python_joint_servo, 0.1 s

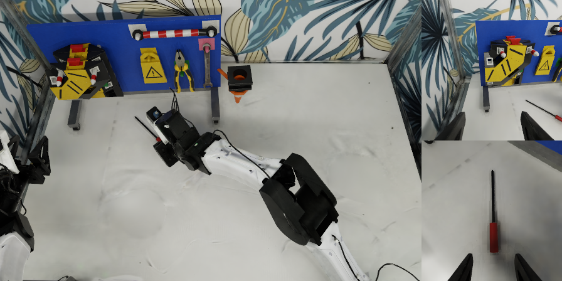R joints 47 136 104 -14 4 2, 420 144 51, 49 47 -74, 69 -72 0, 46. L joints 38 66 24 35 41 4, 333 421 226, 99 -6 -10, -6 -100 0, 62. Camera -10 -2 861, 48 2 -88, 1 -100 -2
right.servo_j([0.824, 2.381, 1.815, -0.252, 0.068, 0.035])
right.gripper.move(0.046)
left.servo_j([0.659, 1.149, 0.421, 0.609, 0.710, 0.073])
left.gripper.move(0.062)

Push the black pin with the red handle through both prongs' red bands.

right.servo_j([0.819, 2.447, 1.873, -0.254, 0.067, 0.033])
right.gripper.move(0.045)
left.servo_j([0.659, 1.149, 0.421, 0.611, 0.710, 0.073])
